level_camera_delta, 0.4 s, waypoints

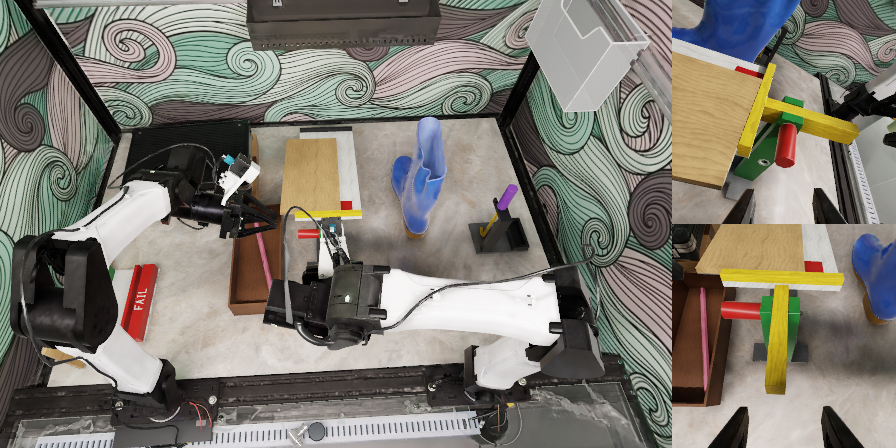R -6 634 296, -4 67 74, 100 -2 7, 45. L -131 654 411, 95 31 -3, 13 -50 -86, 35. Camera 853, 0 85 52, 100 1 0

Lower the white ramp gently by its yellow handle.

R500499500500500500501 L507509495540510513496
